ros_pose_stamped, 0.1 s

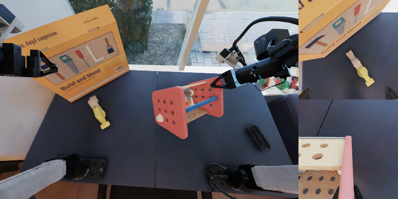R 347 -237 161, 18 52 -83, 47 -79 -39, 14. L 272 354 322, 48 -1 -87, -1 -100 1, 92. Camera 72 17 559, 44 4 -90, 5 -100 -2
right_pose: {position: {x: 0.3468, y: -0.2372, z: 0.1609}, orientation: {x: -0.934, y: -0.213, z: -0.150, w: 0.245}}
right_gripper: {position: 0.0139}
left_pose: {position: {x: 0.2717, y: 0.3537, z: 0.3216}, orientation: {x: 0.968, y: -0.004, z: 0.250, w: 0.005}}
left_gripper: {position: 0.0918}

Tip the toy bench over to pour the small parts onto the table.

right_pose: {position: {x: 0.3449, y: -0.2128, z: 0.1925}, orientation: {x: -0.867, y: -0.328, z: -0.233, w: 0.295}}
right_gripper: {position: 0.0000}
left_pose: {position: {x: 0.2717, y: 0.3537, z: 0.3218}, orientation: {x: 0.968, y: -0.004, z: 0.251, w: 0.005}}
